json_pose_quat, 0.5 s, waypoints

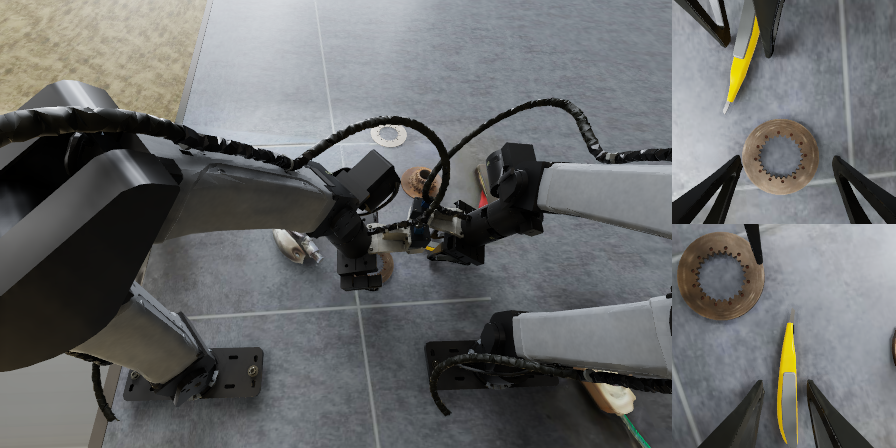R 208 -183 14, 12 41 -91, 96 -29 0, 44. L 174 -56 24, -2 -41 -91, -100 5 0, 93. Camera -40 29 547, 49 -4 -87, -3 -100 2
{"right": {"position": [0.208, -0.183, 0.014], "rotation": [0.131, -0.783, -0.583, -0.173], "gripper": 0.044}, "left": {"position": [0.174, -0.056, 0.024], "rotation": [0.153, 0.676, -0.707, 0.144], "gripper": 0.093}}

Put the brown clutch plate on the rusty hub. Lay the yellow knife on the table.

{"left": {"position": [0.179, -0.053, 0.017], "rotation": [0.151, 0.681, -0.702, 0.146]}}
